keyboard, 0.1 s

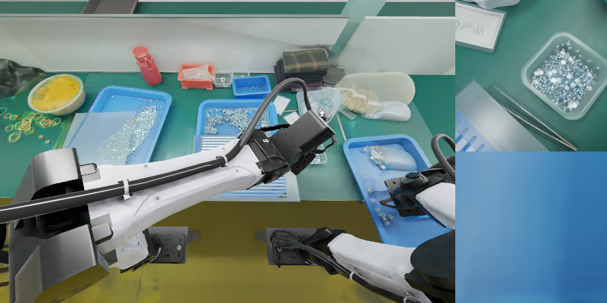R 534 529 85, 61 79 5, 9 -1 -100, 56. L 189 423 202, 55 71 43, 66 -6 -75, 0. Camera 559, 0 91 41, 100 0 0

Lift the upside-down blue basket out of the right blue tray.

L> d7 f4 s1 e1
